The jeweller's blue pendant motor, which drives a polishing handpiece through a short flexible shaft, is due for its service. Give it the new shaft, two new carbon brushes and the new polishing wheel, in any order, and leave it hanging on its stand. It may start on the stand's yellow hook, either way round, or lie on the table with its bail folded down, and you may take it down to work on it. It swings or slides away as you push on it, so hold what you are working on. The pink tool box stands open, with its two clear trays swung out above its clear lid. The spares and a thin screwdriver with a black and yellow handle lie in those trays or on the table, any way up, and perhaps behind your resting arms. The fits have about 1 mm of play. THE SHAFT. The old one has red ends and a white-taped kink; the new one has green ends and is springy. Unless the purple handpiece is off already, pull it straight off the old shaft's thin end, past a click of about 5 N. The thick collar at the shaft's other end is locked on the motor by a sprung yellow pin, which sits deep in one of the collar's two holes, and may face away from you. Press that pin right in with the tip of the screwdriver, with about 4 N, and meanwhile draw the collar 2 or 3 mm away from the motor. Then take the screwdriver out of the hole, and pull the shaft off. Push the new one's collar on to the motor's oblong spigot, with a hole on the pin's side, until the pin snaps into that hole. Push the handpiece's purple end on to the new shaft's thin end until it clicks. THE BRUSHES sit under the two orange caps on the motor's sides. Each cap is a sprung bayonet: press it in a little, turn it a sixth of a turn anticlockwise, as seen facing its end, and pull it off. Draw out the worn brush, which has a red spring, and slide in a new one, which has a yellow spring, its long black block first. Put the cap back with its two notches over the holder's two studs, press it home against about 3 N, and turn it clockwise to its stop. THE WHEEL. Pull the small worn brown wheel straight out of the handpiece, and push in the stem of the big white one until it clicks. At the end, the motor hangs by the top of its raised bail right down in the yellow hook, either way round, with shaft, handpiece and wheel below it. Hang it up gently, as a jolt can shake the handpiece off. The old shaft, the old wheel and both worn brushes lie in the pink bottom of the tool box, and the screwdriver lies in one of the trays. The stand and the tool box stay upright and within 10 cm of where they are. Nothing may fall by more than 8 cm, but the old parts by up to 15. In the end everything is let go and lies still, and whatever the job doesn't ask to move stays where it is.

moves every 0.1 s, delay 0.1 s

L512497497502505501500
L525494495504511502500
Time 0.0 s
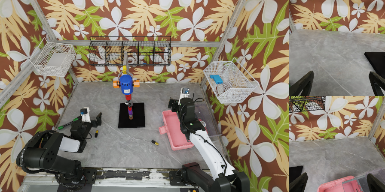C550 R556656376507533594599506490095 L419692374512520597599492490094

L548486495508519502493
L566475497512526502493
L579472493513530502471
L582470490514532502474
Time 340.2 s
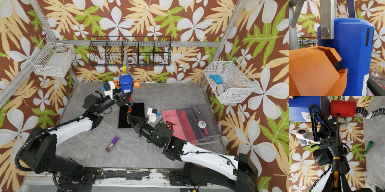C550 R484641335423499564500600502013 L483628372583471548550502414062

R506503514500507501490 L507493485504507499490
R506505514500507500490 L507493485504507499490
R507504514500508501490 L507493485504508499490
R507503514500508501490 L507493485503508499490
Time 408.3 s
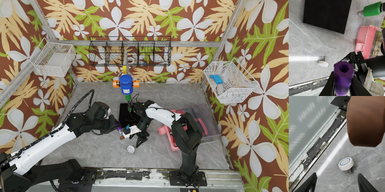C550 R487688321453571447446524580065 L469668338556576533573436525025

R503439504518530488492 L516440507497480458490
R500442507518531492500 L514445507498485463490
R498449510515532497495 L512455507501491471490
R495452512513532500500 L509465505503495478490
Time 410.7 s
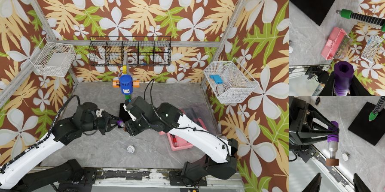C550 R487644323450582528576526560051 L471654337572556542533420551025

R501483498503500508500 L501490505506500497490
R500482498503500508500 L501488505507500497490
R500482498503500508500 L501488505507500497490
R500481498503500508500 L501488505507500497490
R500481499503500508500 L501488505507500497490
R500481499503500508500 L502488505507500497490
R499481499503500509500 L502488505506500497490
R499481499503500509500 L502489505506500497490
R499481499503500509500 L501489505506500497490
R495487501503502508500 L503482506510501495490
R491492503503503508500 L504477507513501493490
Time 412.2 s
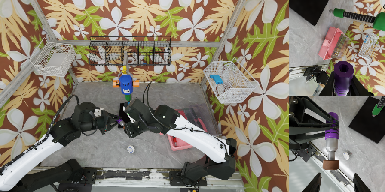C550 R485648322450583526577528558051 L472651337574551544531417546025

R494483503505502509500 L500497504503499499490
R496480504506502509500 L500500503501499500490
R498480504505502509500 L500502502499499501490
R498481504505502508500 L500504502497499501490
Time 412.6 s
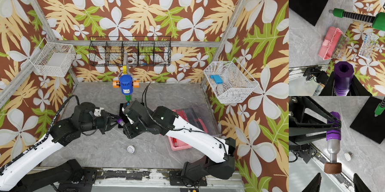C550 R484649322450582527577529557051 L472652337573552544531417546025

R499481503505502508500 L500501502
R499483503505501507500 L500495503
R499483502504501507500 L501489504504499497490
R499483502504501507500 L502488505505499496490
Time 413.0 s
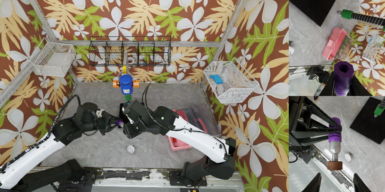C550 R484648322449582527577529557051 L471655337571556542534420550025

R499483502504501507500 L502488505505499496490
R499483502504500507500 L502488505505499496490
R499483502504501507500 L502488505505499496490
R499485502504501506500 L502488505505499496490
R499487502504501505500 L502488505505499496490
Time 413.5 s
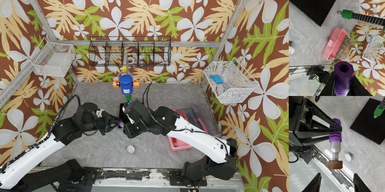C550 R484648322448581528577529557051 L471655337571556542534420550025

R498488502503501505500 L502488505505499496490
R498488502503500505500 L502489504504500496490
R498488502503500505500 L501491503503500497490
R498488502503500505500 L501494501
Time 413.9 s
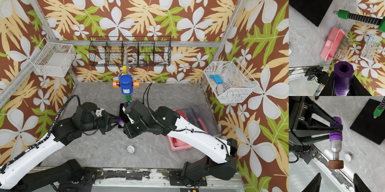C550 R484647322448581528577529557051 L472653338572554543532418548025

R498488502503501505500 L500496501
R498488502503501505500 L500496501
R498489502503501505500 L500496501
R498490502503500504500 L500496501
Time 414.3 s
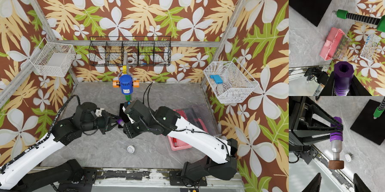C550 R484647322448580528576530557051 L472653338572554544532418548025

R498490502503500504500 L500496501
R499491502502500504500 L500496501
R499491502502501504500 L500497501
R499491502502501504500 L500497501
R499491502502501503500 L499497501
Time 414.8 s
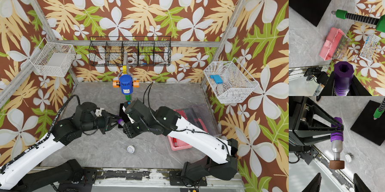C550 R484647322447580528576530557051 L472653338573553544532418547025

R499492502502500503500 L500498501
R499491502502500503500
R499491502502500503500 L500498500
R499491502502501503500
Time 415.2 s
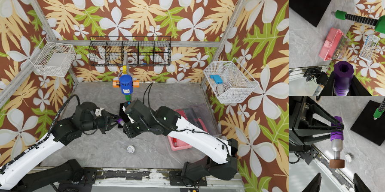C550 R484646322447580528576530557051 L472653338572553544531418547025

R499491502502501503500
R499491502502501503500
R499491502502500503500 L501498499
R499491502502500503500 L501498499
R499492502502500503500 L501498499
R491493505504500506500 L501498499
R484493509505499509500 L501498499
R484495508505499509500 L501498499
R486500509504499507500 L501498499
R488502508503499505500
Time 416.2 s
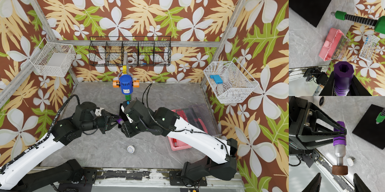C550 R481647323444577530575532558051 L472652338572553545531418547025

R490502507502499504500
R492503506501498503500
R493505506
R494508506
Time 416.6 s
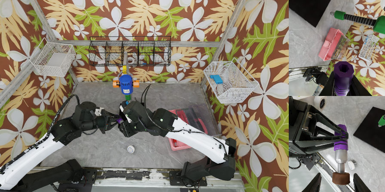C550 R479648325442575531574533558051 L472652338572552545531417547025

R494507504
R497506502500499500500
R500504501499499499500
R502504500499500498500
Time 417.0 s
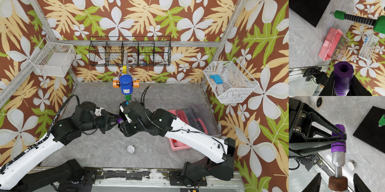C550 R479650325442576531574533558051 L472652338573552545531417547025

R502504500
R502504500
R501504500
R501503499
R501503499
R500503500
